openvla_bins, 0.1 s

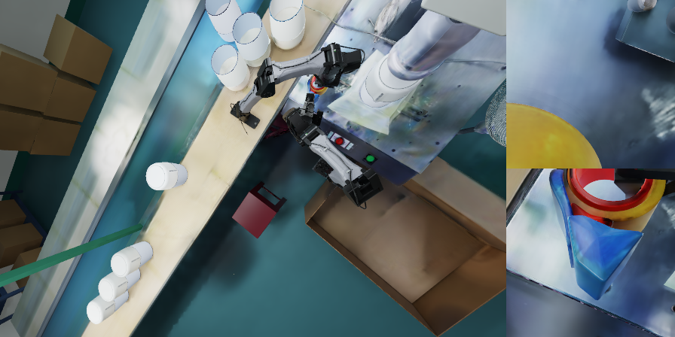R 259 -275 772, 34 -72 60, 94 21 -28, 84. L 362 -419 813, 31 -14 94, 93 26 -27, 26. Camera 968, -28 2 -96

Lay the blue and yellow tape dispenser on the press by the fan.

128 128 128 128 128 128 230 128 128 128 128 128 128 0
